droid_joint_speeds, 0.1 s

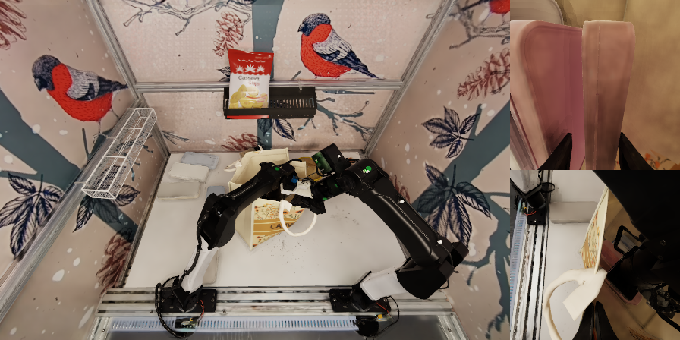R joints 34 84 98 -76 -30 -47, 219 -59 300, 4 64 -77, 100 -3 3, 4. L joints -45 128 119 -81 7 3, 297 -14 102, -8 -7 -99, -74 -67 11, 42. Camera -124 58 887, 64 1 -77, 0 -100 -1

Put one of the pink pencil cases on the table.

[0.00, 0.00, 0.00, 0.00, 0.00, 0.00, 1.00, 0.00, 0.02, -0.06, 0.08, 0.00, 0.00, 0.55]
